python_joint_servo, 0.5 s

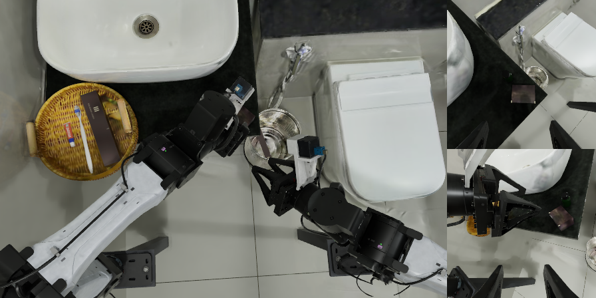R joints 58 56 31 -4 12 42, 204 -50 172, 63 62 -48, 37 -77 -52, 45. L joints -44 92 66 -23 -2 1, 319 14 146, 50 -42 -76, -68 -73 -4, 67. Camera 127 37 837, 18 -1 -98, -5 -100 0
right.servo_j([1.015, 0.980, 0.541, -0.071, 0.210, 0.740])
right.gripper.move(0.045)
left.servo_j([-0.767, 1.605, 1.154, -0.405, -0.038, 0.012])
left.gripper.move(0.067)

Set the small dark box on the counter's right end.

right.gripper.move(0.046)
left.servo_j([-0.769, 1.582, 1.174, -0.419, -0.033, 0.014])
left.gripper.move(0.068)
